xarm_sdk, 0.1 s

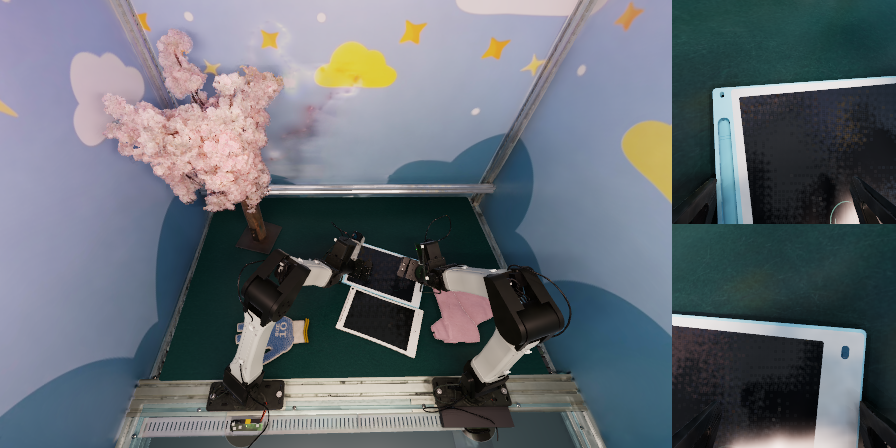R 367 -218 25, 55 5 -84, -25 -94 -22, 95. L 411 -26 24, 54 -53 -66, -55 -81 20, 95. Camera -128 76 900, 63 -2 -77, -2 -100 1
right.set_servo_cartesian([367.3, -218.2, 25.3, -165.3, -30.1, -22.6])
right.set_gripper_position(850)
left.set_servo_cartesian([411.3, -25.9, 23.6, 163.2, -46.6, -21.9])
left.set_gripper_position(850)

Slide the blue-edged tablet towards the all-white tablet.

right.set_servo_cartesian([343.6, -172.5, 34.1, -159.1, -29.2, -18.8])
right.set_gripper_position(846)
left.set_servo_cartesian([365.7, -24.0, 24.6, 159.0, -44.9, -19.0])
